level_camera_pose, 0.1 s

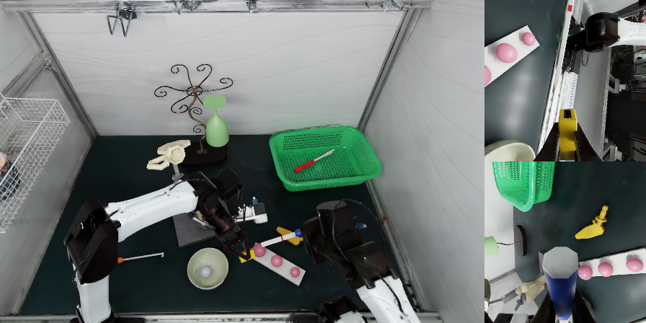R 169 687 342, -22 75 63, 31 66 -68, 18. L 8 714 291, 58 60 -55, 18 -76 -63, 16. Camera 878, 0 76 65, 100 0 0
R542672336478575563531566432018 L502679323558560445518424437016

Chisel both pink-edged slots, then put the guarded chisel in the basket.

R540671335474574562532567433000 L503678323560559446516425436000
